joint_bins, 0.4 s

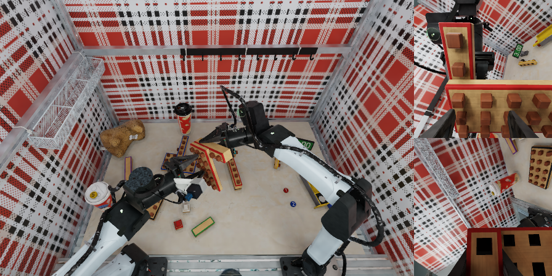R joints 34 99 96 -28 -53 88, 304 66 348, -3 95 -31, -40 -30 -87, 31. L joints -34 44 40 2 18 62, 231 85 345, 61 -79 -4, -41 -27 -87, 59. Camera -122 57 899, 64 0 -77, -1 -100 -1

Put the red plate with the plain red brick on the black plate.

128 128 128 128 128 128 47 128 128 128 128 129 128 164
